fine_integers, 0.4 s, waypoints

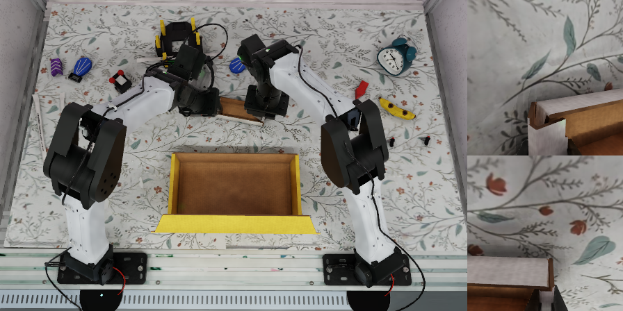R 380 -73 21, -6 1 -100, -21 -98 1, 8. L 404 55 19, 19 -45 -87, -20 -89 41, 23. Camera -6 11 867, 31 -1 -95, 1 -100 1
38035,-7306,2109,31231,-3244,-978,812,40405,5518,1882,26651,-2124,3204,2261

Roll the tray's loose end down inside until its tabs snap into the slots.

38097,-7375,2106,31284,-3313,-942,112,41603,5924,2282,28498,-2822,5892,1560
